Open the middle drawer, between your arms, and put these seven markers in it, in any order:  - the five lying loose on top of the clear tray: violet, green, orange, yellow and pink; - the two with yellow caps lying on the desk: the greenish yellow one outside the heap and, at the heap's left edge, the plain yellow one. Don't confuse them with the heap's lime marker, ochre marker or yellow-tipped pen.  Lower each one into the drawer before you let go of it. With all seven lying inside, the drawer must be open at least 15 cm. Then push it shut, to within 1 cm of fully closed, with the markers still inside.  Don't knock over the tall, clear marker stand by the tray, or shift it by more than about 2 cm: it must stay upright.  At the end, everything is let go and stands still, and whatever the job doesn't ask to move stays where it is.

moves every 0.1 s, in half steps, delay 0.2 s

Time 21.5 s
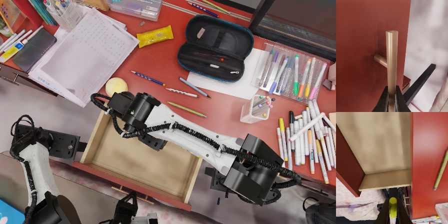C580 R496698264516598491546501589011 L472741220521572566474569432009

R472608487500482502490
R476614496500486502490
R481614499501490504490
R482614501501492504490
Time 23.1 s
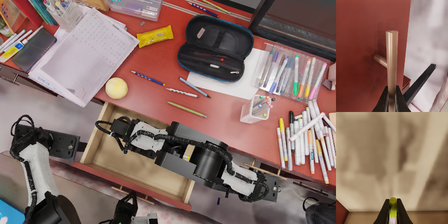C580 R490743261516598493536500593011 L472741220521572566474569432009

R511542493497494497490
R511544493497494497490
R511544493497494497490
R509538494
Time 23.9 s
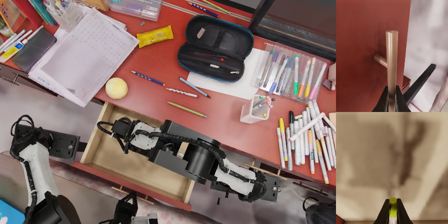C580 R490748261516598493536500593011 L472741220521572566474569432009

R511524493
R511522493
R509514494
R503506497
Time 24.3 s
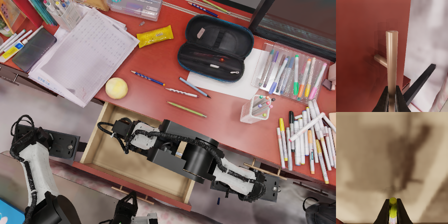C580 R491750261517598493535501594011 L472741220521572566474569432009

hold
hold
hold
hold
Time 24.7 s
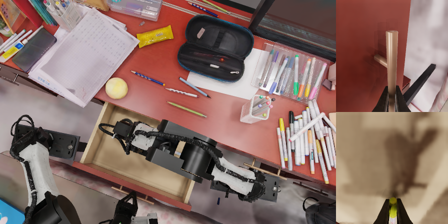C580 R491751261517598493534501594011 L472741220521572566474569432009

R501498498500502500514
R501498498500502500514
R501478498500502500512
R500458500
R498408500
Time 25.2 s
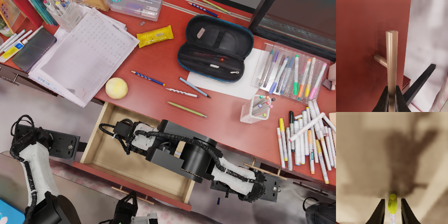C580 R492751261517598493534501594023 L472741220521572566474569432009

R498360500
R502322501
R504360501
R513362501
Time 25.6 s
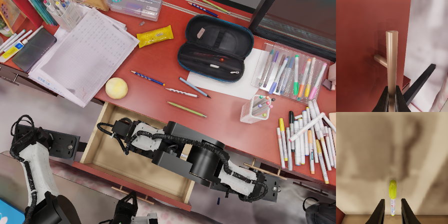C580 R491738261516599493534501594023 L472741220521572566474569432009

R538362505496502493500
R554340509498502492500
R540366510
R559370522502508500500
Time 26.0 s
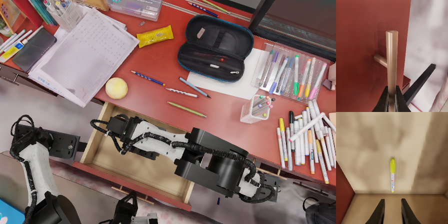C580 R493721260516598493533501594023 L472741220521572566474569432009

R583376526501514498500
R612368533504524499500
R591396524506520500500
R602406519506524499500
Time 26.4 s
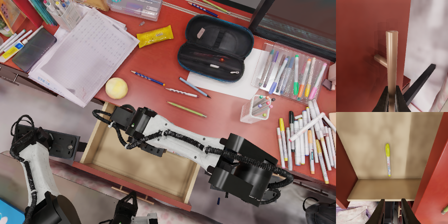C580 R502701266512599495541500591023 L472741220521572566474569432009

R614420516505528497500
R630414522506536500500
R637406529511540503500
R634408523511540503500
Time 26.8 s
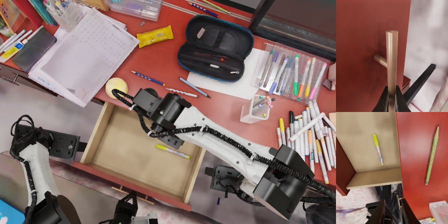C580 R514692271509600496553498585023 L472741220521572566474569432009

R621424514509534502500
R610436509509528502500
R597440506509524504500
R593440507514524505500
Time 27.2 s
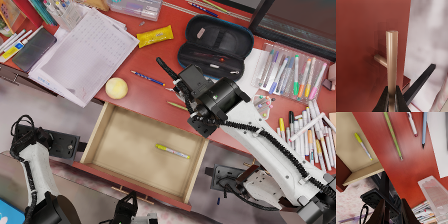C580 R531681277505600501570496571023 L472741220521572566474569432009

R591438508518524506500
R589438510520524507500
R590438512522522505500
R590442512520522505500
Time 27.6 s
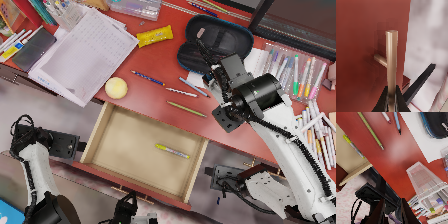C580 R545675280503600506581494559023 L472741220521572566474569432009

R587446511517520504500
R586452507516520504500
R585458503514520507500
R583462501512520507500
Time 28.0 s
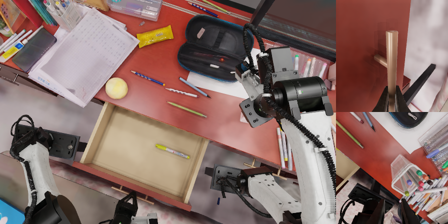C580 R561670283504599511589492545023 L472741220521572566474569432009

R580474496511518512500
R573488496509518512500
R573500496508518514500
R562522499512518513500
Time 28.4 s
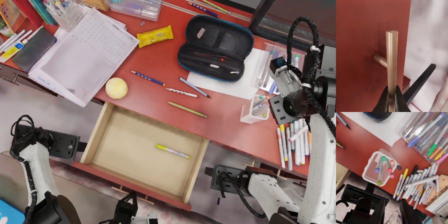C580 R577669282504599512595493530023 L472741220521572566474569432009

R554540503516518513500
R547554505519518510500
R538562513522516507500
R534564520523514502500
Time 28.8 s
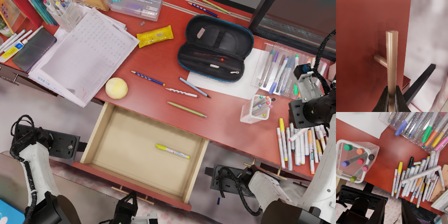C580 R586676279498600509599500517023 L472741220521572566474569432009

R529566524525514500500
R528566528526512497500
R524562529526510495500
R523550531524508496500
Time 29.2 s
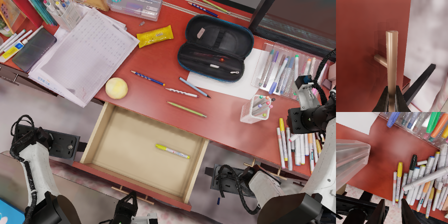C580 R589691277496599510600503509023 L472741220521572566474569432009

R523538533523506494500
R521518534521506495500
R518516528520504497500
R515514525518504497500
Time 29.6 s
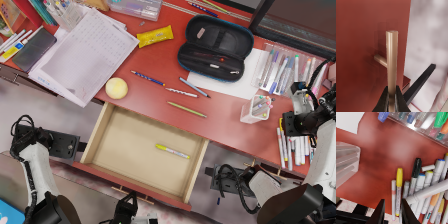C580 R591700278497599514600502507023 L472741220521572566474569432009

R512516522514504498500
R509514520514502498500
R509510520514502498500
R509508520514502498500
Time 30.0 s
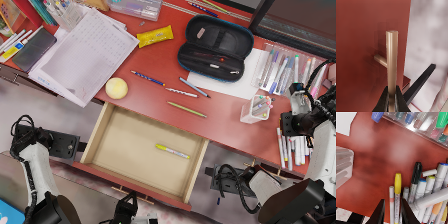C580 R591704278497599515600502507023 L472741220521572566474569432009

R509508518512502499500
R509508518512502499500
R509504518513502501500
R506498517513502501500
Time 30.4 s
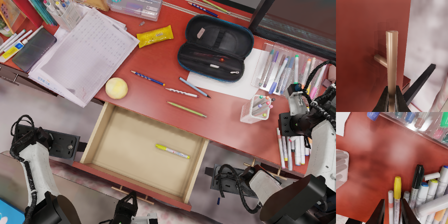C580 R591707278498599515600501507023 L472741220521572566474569432009

R507494519512502499500
R506492517512502499500
R506492515512502499500
R505492513513502501500
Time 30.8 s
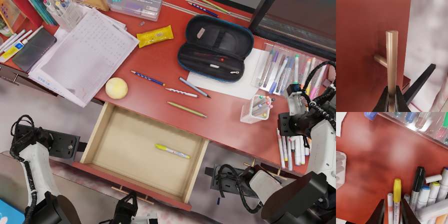C580 R592708279498599516600501507023 L472741220521572566474569432009

R505492511511502501500
R504490509508502500500
R502492508506500499500
R501492506
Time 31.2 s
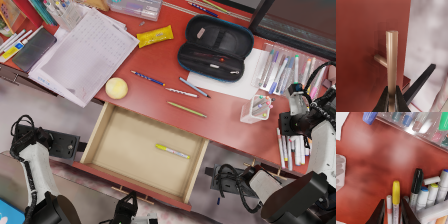C580 R592708280497598519600502506023 L472741220521572566474569432009

R503494503
R500496502
hold
hold
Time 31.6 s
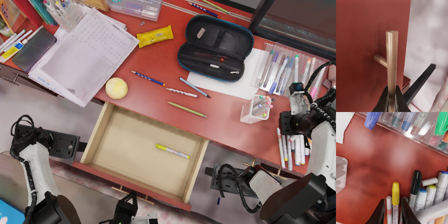C580 R592707280498598521600501506023 L472741220521572566474569432009

R506510507
R511520510
R511524512
R506532507
R502532500
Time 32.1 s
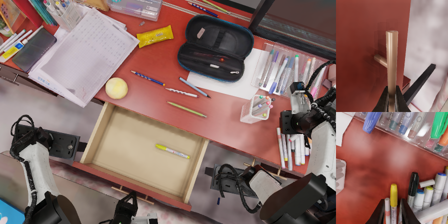C580 R593708282499598522600500506023 L472741220521572566474569432009

R499534496
R499528496
R499528496
R499528494
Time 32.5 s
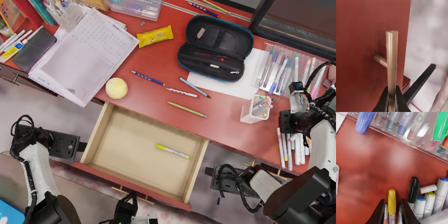C580 R594711282499597522600500506023 L472741220521572566474569432009

R496530493
R496524493
R499518494
R499514496
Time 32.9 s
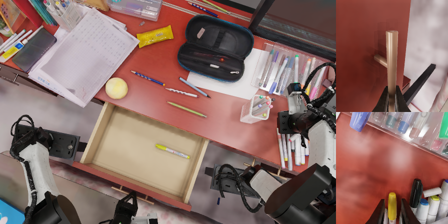C580 R593713282499597522600500506023 L472741220521572566474569432009

R499514496
R497514495495500503500
R496514493495500503500
R497512495
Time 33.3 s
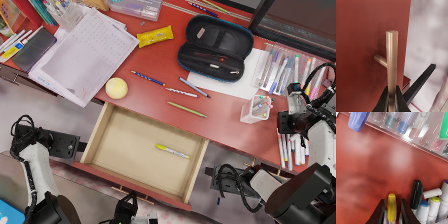C580 R593714282499598522600500506023 L472741220521572566474569432009

R499508496
R500504498
hold
hold
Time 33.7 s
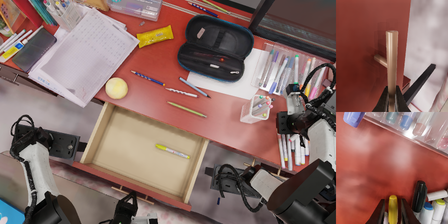C580 R593715282498598521600501506023 L472741220521572566474569432009

hold
R500500498500500500477
R500500498500500500477
R500500498500500500490
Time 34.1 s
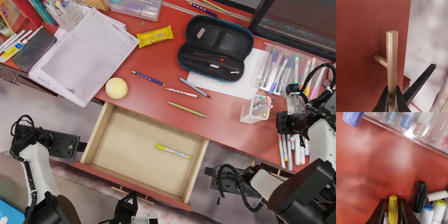C580 R593715282498598521600501506011 L472741220521572566474569432009

R500500498500500500490
R500500498500500500490
R500470498
R500442498
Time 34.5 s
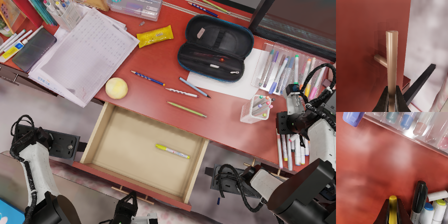C580 R593715282498598521600501506011 L472741220521572566474569432009

R500392500500498500490
R499350504501494498490
R485332500500488500490
R464336487495482503490
R430350477488472509490
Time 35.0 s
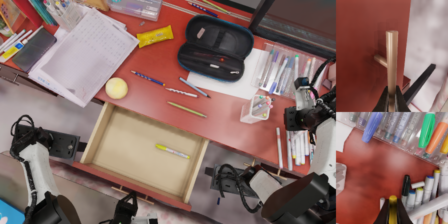C580 R596693285502597526600496508011 L472741220521572566474569432009

R409356476486464510490
R395388476488462509490
R392414472489466507490
R393438470491472506490
